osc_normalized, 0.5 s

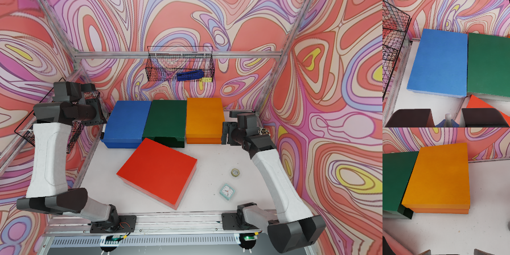R 303 -243 255, 75 13 -65, 6 -99 -12, 63. L 334 316 357, 71 0 -70, 9 -99 9, 7. Camera -123 -52 866, 64 -2 -77, -2 -100 0

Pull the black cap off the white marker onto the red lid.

[-0.433, 0.728, 0.024, 0.528, 0.089, 0.023, -0.29, -0.116, -0.729, -0.472, -0.482, 0.085, -0.126, 1.00]
